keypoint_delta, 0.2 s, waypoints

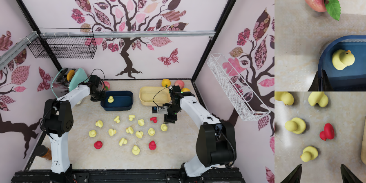R 171 695 378, -26 96 9, 4 -8 100, 71. L -268 745 560, 10 93 34, 99 -12 4, 6. Camera 796, 0 76 65, 100 0 0

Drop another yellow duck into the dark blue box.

R509513485509496479507509488 L500500500494501500506499500
